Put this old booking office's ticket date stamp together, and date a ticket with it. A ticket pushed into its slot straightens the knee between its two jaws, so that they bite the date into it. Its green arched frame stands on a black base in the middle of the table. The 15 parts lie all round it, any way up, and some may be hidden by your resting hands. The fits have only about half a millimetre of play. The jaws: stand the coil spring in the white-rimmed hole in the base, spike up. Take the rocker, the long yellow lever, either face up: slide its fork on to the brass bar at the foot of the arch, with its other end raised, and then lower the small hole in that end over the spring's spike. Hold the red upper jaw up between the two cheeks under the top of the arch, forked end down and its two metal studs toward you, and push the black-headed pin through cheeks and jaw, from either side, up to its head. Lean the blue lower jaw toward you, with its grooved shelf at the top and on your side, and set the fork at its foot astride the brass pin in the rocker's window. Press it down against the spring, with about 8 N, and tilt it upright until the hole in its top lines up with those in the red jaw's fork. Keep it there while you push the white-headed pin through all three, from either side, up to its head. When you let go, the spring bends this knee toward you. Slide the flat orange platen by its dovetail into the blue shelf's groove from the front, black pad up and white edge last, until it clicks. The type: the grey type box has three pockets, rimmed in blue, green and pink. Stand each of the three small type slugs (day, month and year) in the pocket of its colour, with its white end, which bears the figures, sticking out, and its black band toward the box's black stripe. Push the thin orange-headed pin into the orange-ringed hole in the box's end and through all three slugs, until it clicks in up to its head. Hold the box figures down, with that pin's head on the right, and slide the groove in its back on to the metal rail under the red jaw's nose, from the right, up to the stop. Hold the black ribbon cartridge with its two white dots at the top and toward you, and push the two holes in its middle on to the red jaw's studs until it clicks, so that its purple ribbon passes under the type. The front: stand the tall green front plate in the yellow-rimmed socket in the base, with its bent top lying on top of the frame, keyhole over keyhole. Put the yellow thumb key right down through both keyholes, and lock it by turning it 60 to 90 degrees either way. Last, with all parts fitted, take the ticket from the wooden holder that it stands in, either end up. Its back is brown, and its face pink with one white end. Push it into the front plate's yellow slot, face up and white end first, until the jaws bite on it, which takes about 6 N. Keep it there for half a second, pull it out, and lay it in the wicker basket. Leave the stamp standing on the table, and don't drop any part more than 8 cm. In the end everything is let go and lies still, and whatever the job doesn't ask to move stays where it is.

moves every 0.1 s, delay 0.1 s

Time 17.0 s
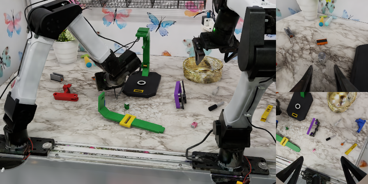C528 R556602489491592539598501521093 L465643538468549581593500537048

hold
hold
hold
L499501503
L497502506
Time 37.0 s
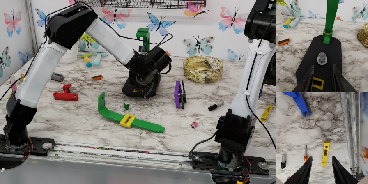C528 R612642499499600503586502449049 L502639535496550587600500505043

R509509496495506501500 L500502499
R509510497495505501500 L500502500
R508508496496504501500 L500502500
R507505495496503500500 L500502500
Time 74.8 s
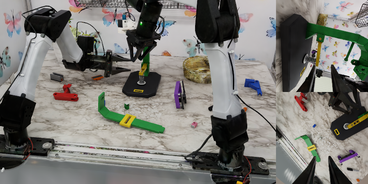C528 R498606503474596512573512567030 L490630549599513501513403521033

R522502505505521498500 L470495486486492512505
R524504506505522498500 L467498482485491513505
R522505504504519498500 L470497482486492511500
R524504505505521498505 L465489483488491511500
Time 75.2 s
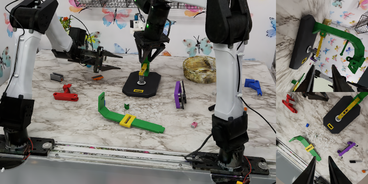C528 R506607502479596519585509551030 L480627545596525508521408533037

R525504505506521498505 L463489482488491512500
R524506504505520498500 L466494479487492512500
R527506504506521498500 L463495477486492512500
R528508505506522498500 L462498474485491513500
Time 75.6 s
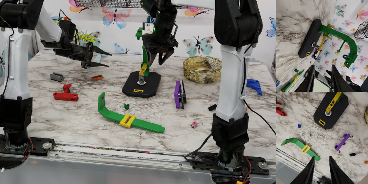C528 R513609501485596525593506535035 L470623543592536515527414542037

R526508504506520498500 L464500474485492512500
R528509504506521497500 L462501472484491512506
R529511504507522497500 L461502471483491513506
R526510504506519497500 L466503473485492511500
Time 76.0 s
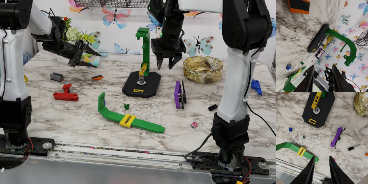C528 R521612499492595530598503517035 L459623538586548519532422554041

R529512505506521497507 L465504471484491512500
R532513505507523497507 L463506469483490513500
R527512505506520497500 L470505472485492511500
R529513504506521497500 L469508471484490512500
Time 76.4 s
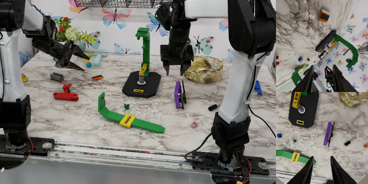C528 R530617498500594533600501498041 L448624533577560520535433566043

R531515505507523497500 L468512470482489514500
R538522503507527497500 L466516470480487516500
R540523502508529496500 L466519471480486517500
R538523505509529496500 L474520473481487515500
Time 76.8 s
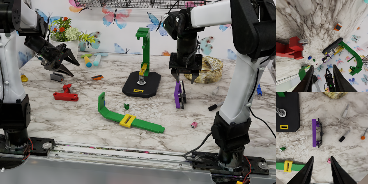C528 R540624496509594534597499476042 L439628529566573519536447577043

R536522506509529495500 L480519475482488513500
R535523507509530495500 L485515480486490509500
R534523507509529495500 L488512484489492506500
R526517507507522496500 L492508485491494503500
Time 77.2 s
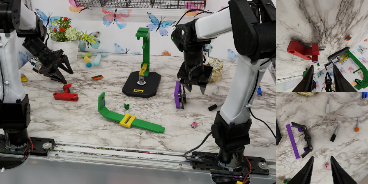C528 R550632495521592534587498451042 L433634525555582516535460585043

R523517507506520496500 L495504488493495502500
R520516507506519495500 L496502489494496501500
R521518506505519495500 L498501489494496500500
R517514504503514495500 L498500489494497500500
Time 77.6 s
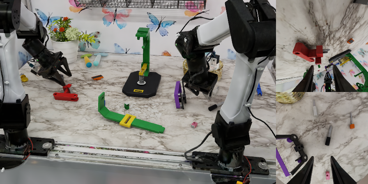C528 R556637496528590534576500435042 L432636524552584515534463586043

R515511504503513495500 L499500490495497499500
R514510504503511495500 L499499491495497500500
R514512502502511495500 L499499492497498500500
R514512501501510495500 L500497495
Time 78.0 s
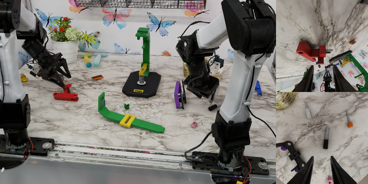C528 R558640497532589533569502427042 L432636523552584513532466588043

R513510501501508495500 L500497498
R513510502501506495500 L500498500
R513511501500505495500
R512510501500504495500
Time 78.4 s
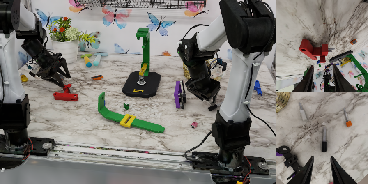C528 R560643497534588532564503423042 L432636521552585513532467589043

R509507500499503495500
R508505500499502495500
R507504500499502495500
R507504500499502495500
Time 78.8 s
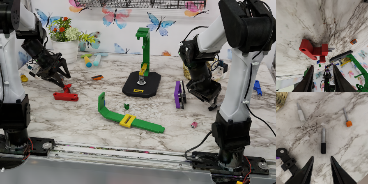C528 R561644497535588532563503423042 L432636521552585513532467589043

R507504499499502495500
R506502499499502496500
R505501500500501497500
R503500500
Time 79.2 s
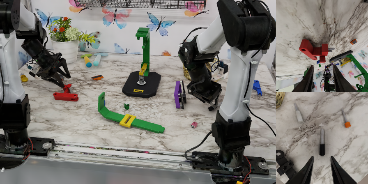C528 R562645497538587531562500422042 L432636521552585513532467589043

hold
hold
hold
hold
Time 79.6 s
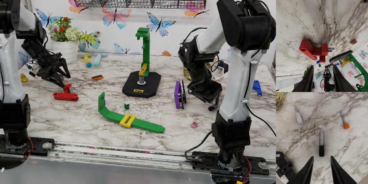C528 R563645497540586531562500421042 L432636522552585513532467589043

R501504501 L502502501
R503507503 L505505500500500499500
R504510504 L506508500
R503509505 L507510500
R501506505 L507509501
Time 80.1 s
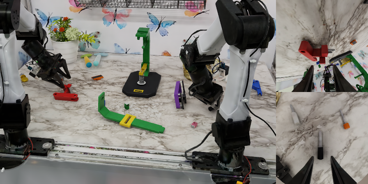C528 R565647497540587530560499420042 L432637522552584514531466589043

R500505506 L508509501
R500506505 L509511500
R500506504 L508511499
R500506503 L508512499497501500500
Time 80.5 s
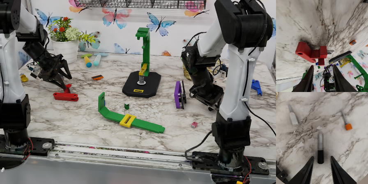C528 R566649498541586530560499420042 L433638523552584516531465588043

R499505504 L507513499497501500500
R498503503 L506512498497501500500
R498502503 L505511498497500500500
R497501502 L504509497496500500500
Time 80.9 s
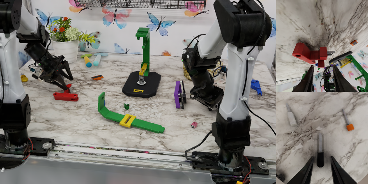C528 R566650499541586530560500420042 L434639523552584516531465588043

R497501501 L504508497496501500500
R497501501 L504508497496501500500
R497501501 L505508497497501500500
R497501500 L504506499
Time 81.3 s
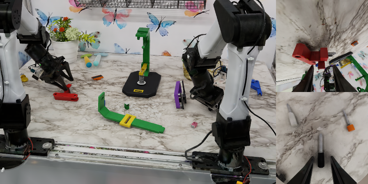C528 R566650499541586531561500420042 L434640523552584514531466589043

R498501500 L502503500
R498501500
hold
hold
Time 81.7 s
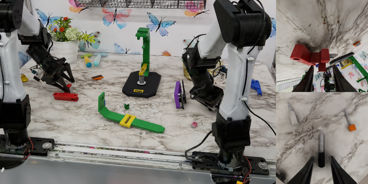C528 R566650499540587531562500421042 L435641523552584513531467589043

hold
hold
hold
R500500500501501500466 L500500499500500500464
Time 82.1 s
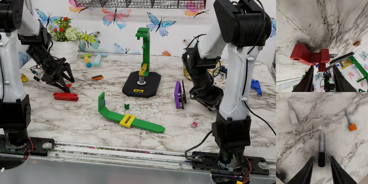C528 R566651499539587531562500422042 L435641523552584513531467589043

R500499500501501500466 L500500499500500500464
R500499500501501500483 L500500499500500500483
R500499500501500500493 L500500499500500500492
R500499500501500500493 L500500499500500500492
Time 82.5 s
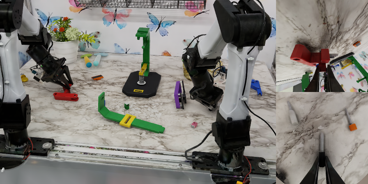C528 R566651499539587531562500422015 L435641523552584513531467589016

R500499500501500500493 L500500499500500500492
R500495500 L500496499
R500492500 L500493499
R500483500 L501484499
R500475500 L501476499
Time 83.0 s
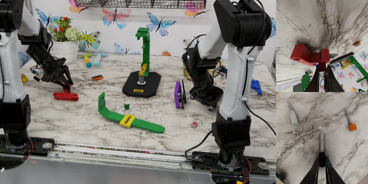C528 R566650499539587531562500422015 L435641523552584513531467589016

R500472502 L500471499
R499472505 L501468503
R499480504 L501474504
R500487502 L501481503
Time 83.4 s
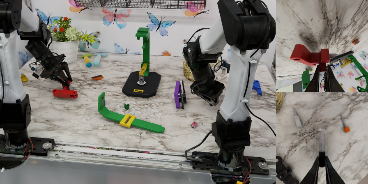C528 R566645499539587531562500422015 L435637522552585512531469590016

R500491502 L501486503
R500490503 L501487504
R499490505 L501486506503500499490
R499490505 L501486506503500499490
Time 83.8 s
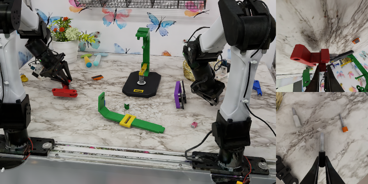C528 R566644498539587530562499422015 L435636521552585511531470590016

R499491505 L501488506503500499490
R500494504 L501491503
R500497501 L501496501
hold
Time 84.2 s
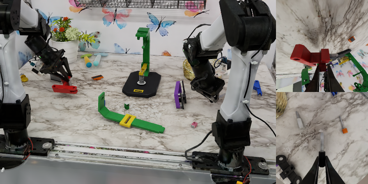C528 R566642499539587531562500421015 L435633522552585513531467589016

hold
hold
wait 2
R498497503501496497490 L503498501503504499490
R497494505502493494490 L505495501507507499490
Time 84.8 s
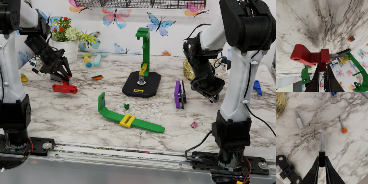C528 R566642499539587531562500421015 L435632522552584513531467589016

R494489508503487489490 L509492502512512499490
R493485512504483485490 L512488503517517499490
R493483514504480482490 L515488502520520499490
R494483515504479480490 L516490501520521499490
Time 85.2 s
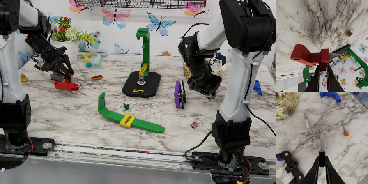C528 R563639501542583538570497429015 L437629523554582516539459582016

R494483515504479479490 L518492501521522499490
R493483515504478479490 L519494500521522499490
R493484515504478479490 L520495501521522499490
R493484516504478478490 L520494502522522499490
